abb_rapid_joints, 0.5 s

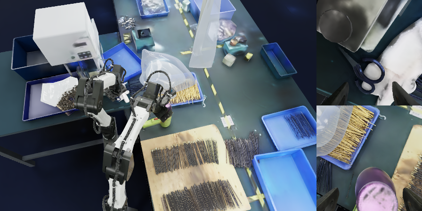R joints 58 116 107 -52 17 28, 311 203 185, 50 24 -83, 42 -91 -1, 94. L joints 67 84 41 -38 -9 -57, 73 432 32, -8 19 -98, 83 56 4, 65. Camera 173 -254 1087, 11 47 -88, 97 -23 0
T_ROB_R: MoveAbsJ [57.8,116.3,107.3,-51.8,17.2,28.4], vmax, fine, tool0;
T_ROB_R: g_MoveTo 93.9;
T_ROB_L: MoveAbsJ [67.0,84.1,40.8,-38.4,-8.8,-56.6], vmax, fine, tool0;
T_ROB_L: g_MoveTo 64.9;

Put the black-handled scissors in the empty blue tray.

T_ROB_R: MoveAbsJ [56.5,118.3,105.7,-48.5,16.6,27.1], vmax, fine, tool0;
T_ROB_R: g_MoveTo 94.0;
T_ROB_L: MoveAbsJ [66.9,91.7,43.5,-38.8,-8.7,-57.8], vmax, fine, tool0;
T_ROB_L: g_MoveTo 63.9;
